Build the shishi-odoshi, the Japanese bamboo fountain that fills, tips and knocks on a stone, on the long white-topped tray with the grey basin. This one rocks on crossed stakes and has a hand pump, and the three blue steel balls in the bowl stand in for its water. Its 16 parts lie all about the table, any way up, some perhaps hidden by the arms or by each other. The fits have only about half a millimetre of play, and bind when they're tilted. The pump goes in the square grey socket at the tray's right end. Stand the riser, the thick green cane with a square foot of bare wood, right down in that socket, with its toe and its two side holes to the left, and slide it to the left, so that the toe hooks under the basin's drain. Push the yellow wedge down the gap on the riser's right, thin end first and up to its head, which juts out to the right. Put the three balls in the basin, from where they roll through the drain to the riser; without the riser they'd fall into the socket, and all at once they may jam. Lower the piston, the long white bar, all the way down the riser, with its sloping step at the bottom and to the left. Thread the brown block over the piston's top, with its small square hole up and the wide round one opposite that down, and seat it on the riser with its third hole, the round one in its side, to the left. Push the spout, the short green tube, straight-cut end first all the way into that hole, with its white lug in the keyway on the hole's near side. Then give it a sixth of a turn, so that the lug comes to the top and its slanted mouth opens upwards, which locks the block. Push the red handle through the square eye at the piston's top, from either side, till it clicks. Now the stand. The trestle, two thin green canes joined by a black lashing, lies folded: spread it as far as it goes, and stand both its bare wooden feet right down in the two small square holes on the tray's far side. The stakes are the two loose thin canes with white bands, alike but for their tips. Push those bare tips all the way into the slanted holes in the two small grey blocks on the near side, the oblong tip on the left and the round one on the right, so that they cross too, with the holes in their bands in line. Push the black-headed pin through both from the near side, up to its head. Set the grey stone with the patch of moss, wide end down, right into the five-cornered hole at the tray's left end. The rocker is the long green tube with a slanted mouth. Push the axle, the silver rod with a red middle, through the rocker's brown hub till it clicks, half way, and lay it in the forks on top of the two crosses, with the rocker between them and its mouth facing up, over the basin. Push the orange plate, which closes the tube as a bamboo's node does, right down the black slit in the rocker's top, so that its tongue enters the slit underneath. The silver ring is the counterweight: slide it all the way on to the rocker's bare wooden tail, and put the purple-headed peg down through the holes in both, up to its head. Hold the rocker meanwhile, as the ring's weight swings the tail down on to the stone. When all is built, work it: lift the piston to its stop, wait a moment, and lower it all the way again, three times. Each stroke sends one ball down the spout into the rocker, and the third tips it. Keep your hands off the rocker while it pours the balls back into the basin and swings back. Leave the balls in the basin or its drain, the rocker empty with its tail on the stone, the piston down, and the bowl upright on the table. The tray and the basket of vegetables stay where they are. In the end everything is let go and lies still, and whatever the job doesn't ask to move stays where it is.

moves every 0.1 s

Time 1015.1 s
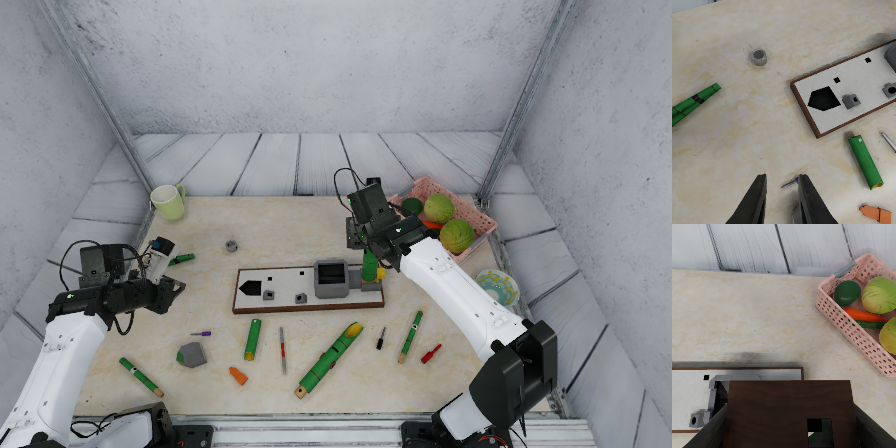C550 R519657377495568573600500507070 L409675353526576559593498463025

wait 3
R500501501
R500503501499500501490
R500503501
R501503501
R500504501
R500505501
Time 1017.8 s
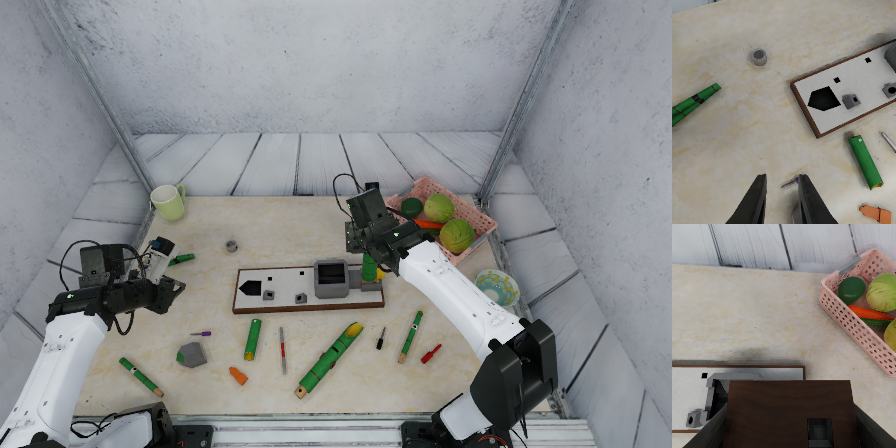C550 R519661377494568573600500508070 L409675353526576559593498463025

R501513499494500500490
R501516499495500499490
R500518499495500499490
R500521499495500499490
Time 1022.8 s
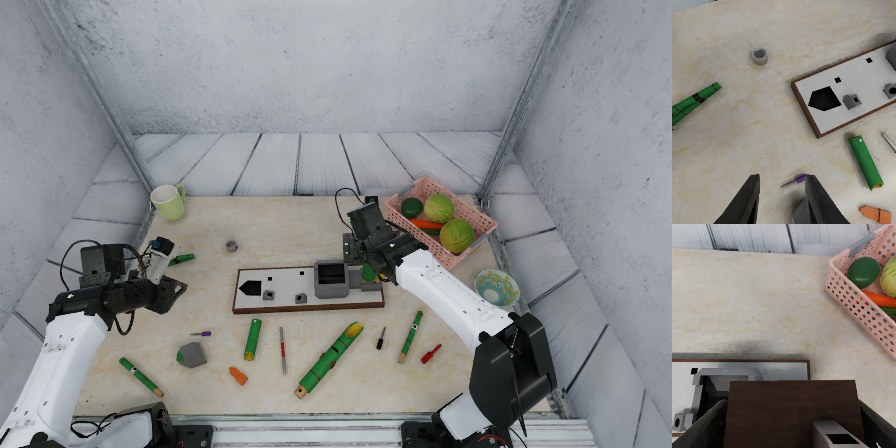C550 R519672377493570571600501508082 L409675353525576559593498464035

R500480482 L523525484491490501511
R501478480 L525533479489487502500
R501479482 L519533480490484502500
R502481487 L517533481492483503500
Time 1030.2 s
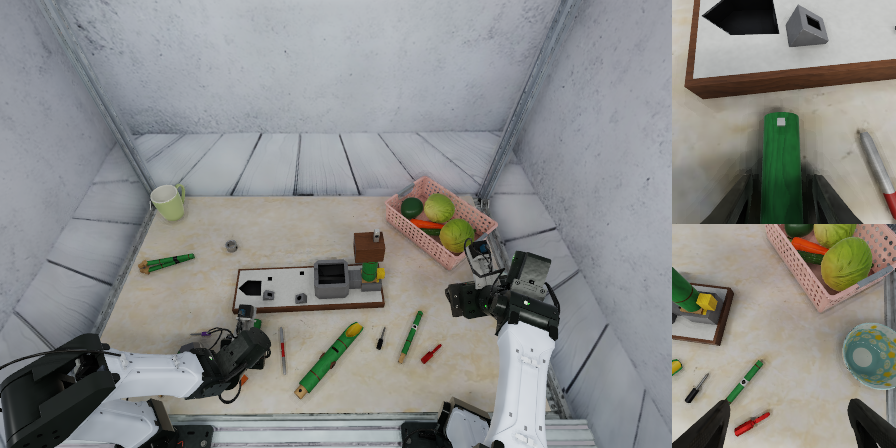C550 R571674346484573566598502521083 L446719339506574567600498493045

L499501503
L499501503
hold
hold
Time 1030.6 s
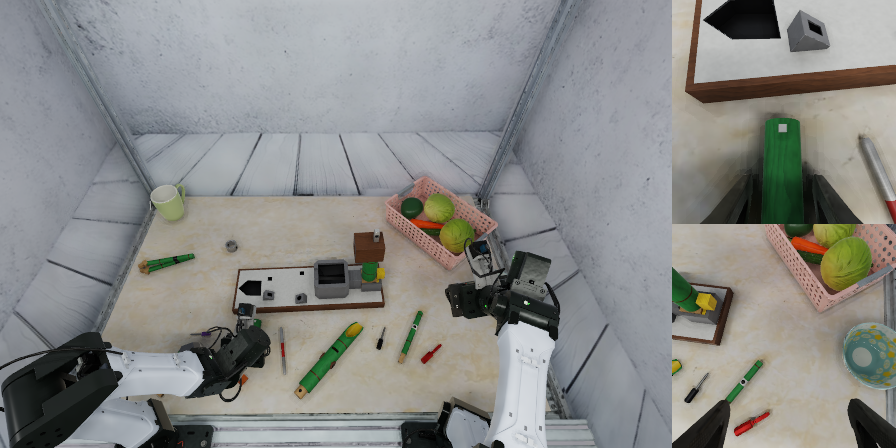C550 R571674346484573566598502521083 L446719340506574567600498494045

hold
hold
hold
L500501499499500501460
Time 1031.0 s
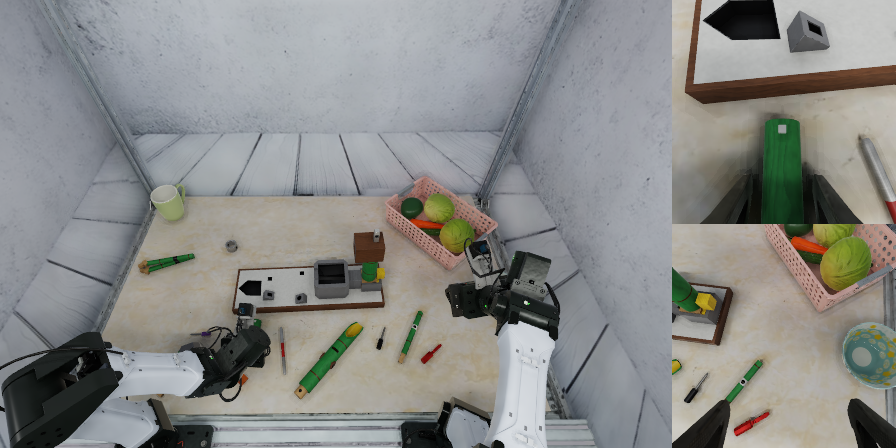C550 R571674346484573566598502521083 L446719340506574567600498494035

L500501499499500501460
L500501499499500500476
L500501499499500500476
L500501499499500500476
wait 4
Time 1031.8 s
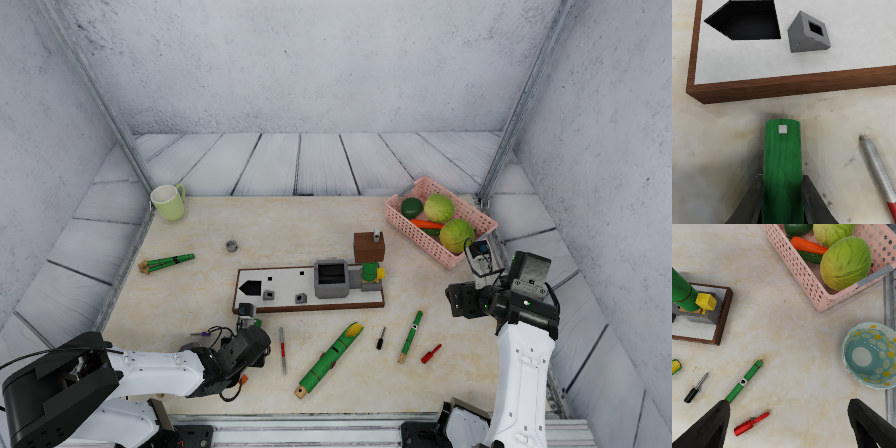C550 R571674346484573566598502521083 L446719340505574567600499494025

R497500501503497497500 L500492499
R494500503505493495500 L501483500
R491500505509489492500 L504473504501503501490
R487499508513484490500 L508464509503506501490
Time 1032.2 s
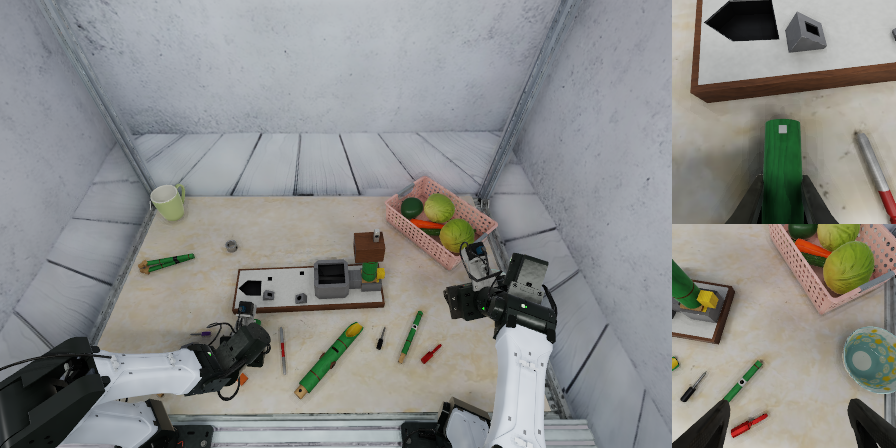C550 R570674346484572567597499524083 L446717339505576565600500493025

R485497510516481488500 L516462517505512502490
R483494512518479487500 L520465520506518504490
R482492513519478486500 L525470523508522506490
R481492514519478486500 L528471524510525506490
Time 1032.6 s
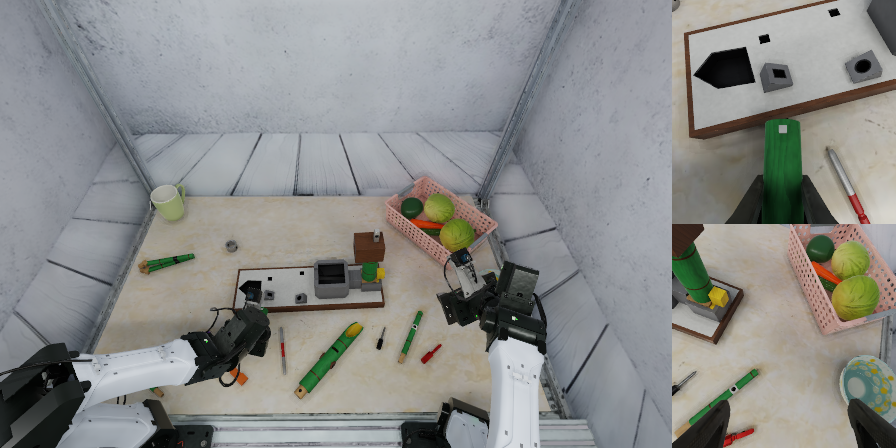C550 R566675348480565573590482541083 L451708344512575564597504477025

R480492514520478486500 L531470526512526505490
R480492513520478486500 L533468528514527505490
R480491513521479485500 L535466528516527504490
R480489513521479485500 L536464529518527503490
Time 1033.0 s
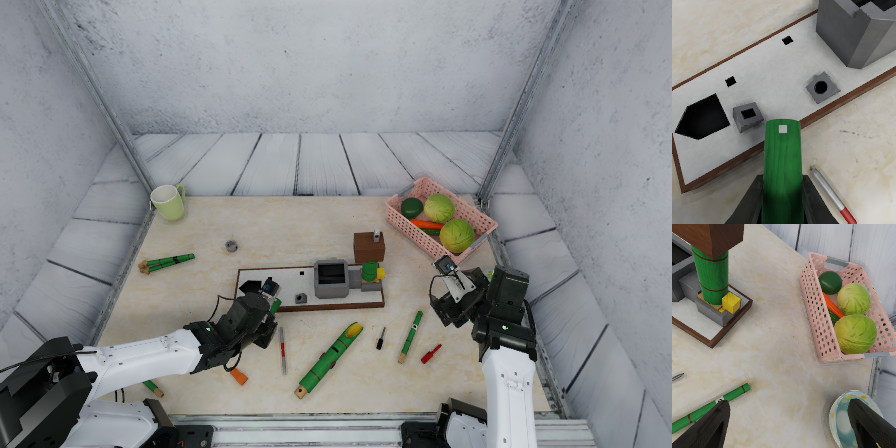C550 R561676351473557577577465553083 L458704350523573564588512454025

R480489512522479485500 L535463529519526503490
R481489512522480485500 L534463529520526503490
R480490511523480485500 L534462529522525503490
R479489511523480485500 L534461528523525503490
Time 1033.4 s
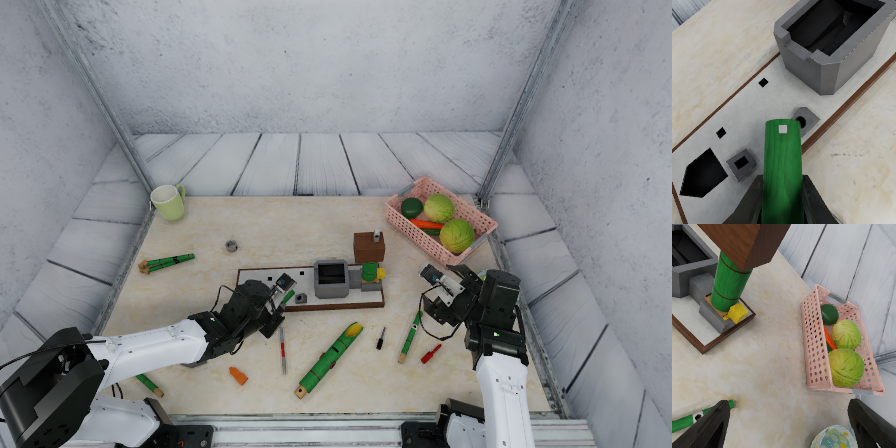C550 R557676354468550580564449557083 L465700355532569564576522438025

R480488511524481484500 L534460528524524502490
R480487511524481484500 L533459528525523502490
R480487511524481484500 L532458527526522502490
R480488510524482484500 L532458527527522502490
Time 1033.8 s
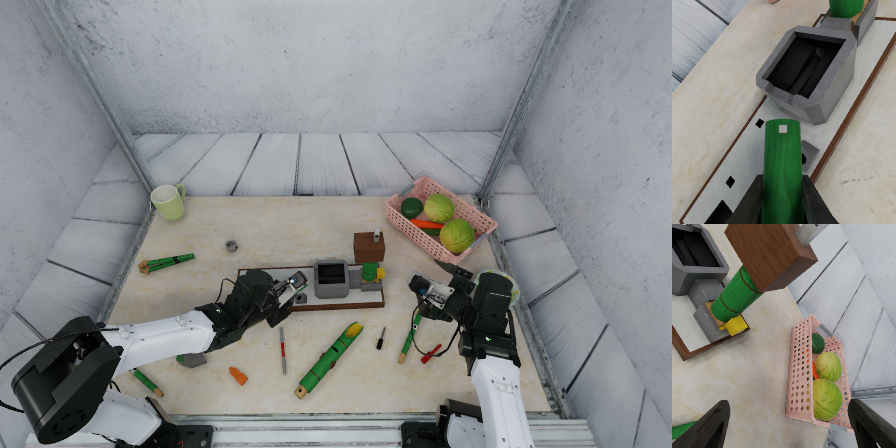C550 R552675357460539583543428554083 L473696361544562565556538426025

R479489509524482484500 L531457526528521502490
R479490508524483485500 L531457526529521502490
R479489508525483485500 L530457525529520502490
R480488508526484485500 L530456525530520502490
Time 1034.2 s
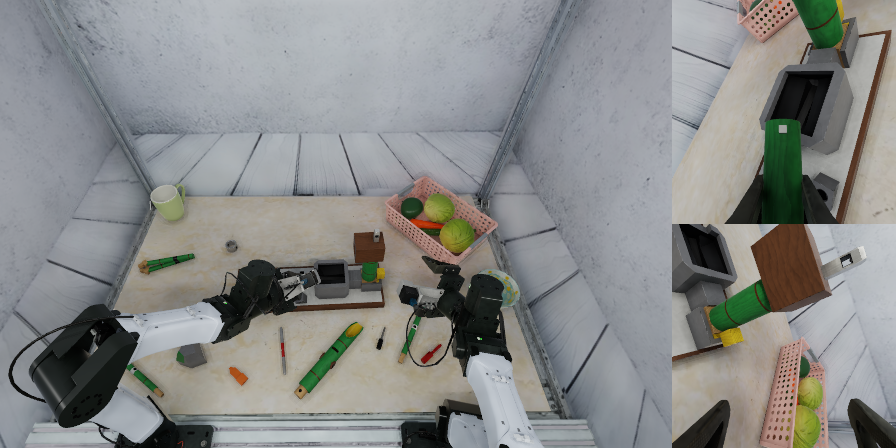C550 R547676360452531582525415546083 L480692366553554565537554425025

R480487508527484484500 L529455524531519501490
R480487507527484484500 L528455523531518501490
R480486506528485485500 L528456522531517501490
R480486505528486485500 L528456521531516501490
